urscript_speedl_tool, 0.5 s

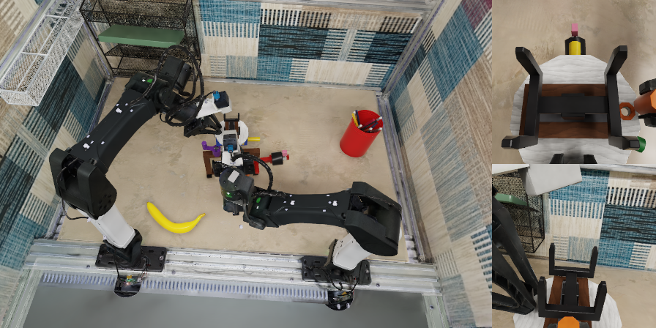R -23 672 450, -6 3 100, 100 -5 6, 11. L -67 686 501, 70 72 4, 4 1 -100, 12. Camera 946, 2 87 49, 100 -2 0

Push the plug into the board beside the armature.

speedl(in_tool([-0.003, -0.005, 0.003, -0.01, 0.02, 0.04]), a=5) # right
rq_move(255) # right
speedl(in_tool([0.000, 0.000, 0.000, 0.00, 0.00, 0.00]), a=5) # left
rq_move(255) # left
